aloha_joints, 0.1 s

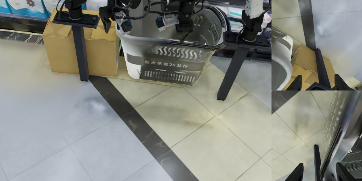R joints 108 106 73 -60 5 6, -88 -92 471, 9 -2 -100, 97 21 9, 51. L joints -124 91 67 -69 5 15, -161 191 518, -6 9 -99, -65 75 10, 52. Camera -1044 0 1203, 64 6 -76, 14 -99 4
[-2.169, 1.583, 1.174, -1.201, 0.093, 0.266, 0.55, 1.893, 1.842, 1.281, -1.053, 0.084, 0.110, 0.55]

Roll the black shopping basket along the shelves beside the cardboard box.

[-2.169, 1.583, 1.174, -1.201, 0.093, 0.266, 0.55, 1.943, 1.761, 1.213, -1.041, 0.084, 0.128, 0.55]
